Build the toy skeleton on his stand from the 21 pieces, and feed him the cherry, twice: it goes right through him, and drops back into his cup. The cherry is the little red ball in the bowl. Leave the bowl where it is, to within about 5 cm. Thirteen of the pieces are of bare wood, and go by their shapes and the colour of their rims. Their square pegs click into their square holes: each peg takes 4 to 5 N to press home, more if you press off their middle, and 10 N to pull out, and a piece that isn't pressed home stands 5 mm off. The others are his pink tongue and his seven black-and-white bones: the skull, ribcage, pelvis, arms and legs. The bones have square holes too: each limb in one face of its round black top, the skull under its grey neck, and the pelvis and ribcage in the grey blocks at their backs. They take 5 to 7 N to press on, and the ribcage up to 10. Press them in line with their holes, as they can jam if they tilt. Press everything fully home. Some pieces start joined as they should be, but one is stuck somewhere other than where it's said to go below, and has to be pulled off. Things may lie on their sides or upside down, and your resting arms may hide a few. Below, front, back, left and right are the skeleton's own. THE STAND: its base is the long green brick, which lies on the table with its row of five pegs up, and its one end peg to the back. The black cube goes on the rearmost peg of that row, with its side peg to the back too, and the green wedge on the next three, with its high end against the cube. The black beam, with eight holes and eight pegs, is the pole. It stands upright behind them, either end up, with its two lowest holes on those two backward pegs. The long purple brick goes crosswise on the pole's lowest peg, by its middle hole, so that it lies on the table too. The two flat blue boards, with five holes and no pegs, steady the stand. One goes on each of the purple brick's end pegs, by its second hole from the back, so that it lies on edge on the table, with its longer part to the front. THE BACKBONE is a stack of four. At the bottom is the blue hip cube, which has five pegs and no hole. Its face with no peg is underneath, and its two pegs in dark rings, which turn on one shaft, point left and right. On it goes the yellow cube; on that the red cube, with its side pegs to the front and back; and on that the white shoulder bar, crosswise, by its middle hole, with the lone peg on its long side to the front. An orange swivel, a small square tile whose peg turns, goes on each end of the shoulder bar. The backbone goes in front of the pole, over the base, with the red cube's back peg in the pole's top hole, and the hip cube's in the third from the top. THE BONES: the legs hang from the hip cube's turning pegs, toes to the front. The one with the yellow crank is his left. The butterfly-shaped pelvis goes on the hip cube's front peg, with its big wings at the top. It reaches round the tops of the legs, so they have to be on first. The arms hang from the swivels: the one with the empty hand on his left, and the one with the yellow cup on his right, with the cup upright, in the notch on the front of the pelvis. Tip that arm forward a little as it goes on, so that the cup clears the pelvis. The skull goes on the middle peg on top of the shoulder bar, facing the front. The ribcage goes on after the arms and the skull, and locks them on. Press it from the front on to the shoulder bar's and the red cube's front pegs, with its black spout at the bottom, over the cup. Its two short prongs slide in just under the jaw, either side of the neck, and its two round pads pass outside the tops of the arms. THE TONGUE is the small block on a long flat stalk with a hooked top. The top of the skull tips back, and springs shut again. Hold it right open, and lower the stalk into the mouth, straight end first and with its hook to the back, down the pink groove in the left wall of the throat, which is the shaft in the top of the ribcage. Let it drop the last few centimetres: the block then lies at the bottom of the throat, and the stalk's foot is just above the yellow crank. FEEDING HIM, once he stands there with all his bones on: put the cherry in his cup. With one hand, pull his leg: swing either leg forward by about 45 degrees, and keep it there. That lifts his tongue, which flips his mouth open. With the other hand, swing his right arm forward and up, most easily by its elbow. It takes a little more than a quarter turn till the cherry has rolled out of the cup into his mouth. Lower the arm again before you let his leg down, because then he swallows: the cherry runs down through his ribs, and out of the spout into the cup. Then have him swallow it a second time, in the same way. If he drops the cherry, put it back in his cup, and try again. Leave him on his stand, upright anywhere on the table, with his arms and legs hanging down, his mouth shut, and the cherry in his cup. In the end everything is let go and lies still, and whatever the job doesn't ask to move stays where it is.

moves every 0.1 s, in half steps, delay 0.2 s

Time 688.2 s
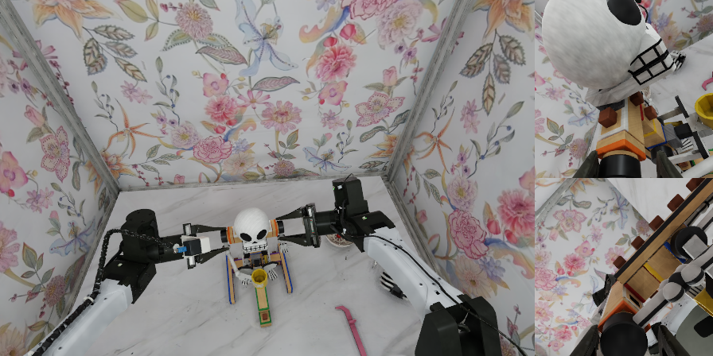C546 R505648347405530507516567428046 L474648342593516531517558420046

R602486504513514487500 L437498484
R592508496520516475492 L459506485494502502500
R583524491526518468493 L479510489492502501500
R577538489531520458500 L492510494492502500500
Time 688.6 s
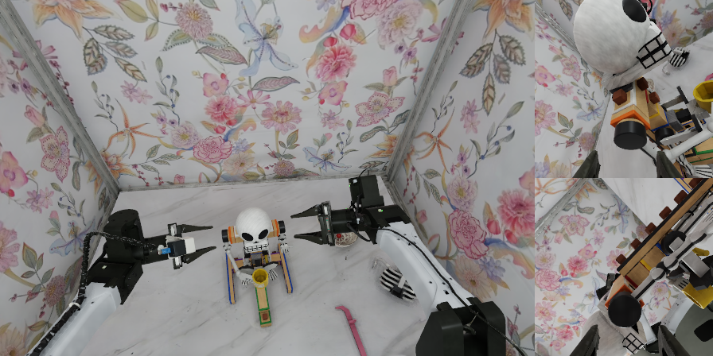C546 R518648348407534513516569429041 L465646341593516534518560422046

R579544491535522450500 L494506500494500500500
R585556493531524446500 L494504502
R588564495530524442500 L492504503
R592568498528524442500 L492504503494498500500
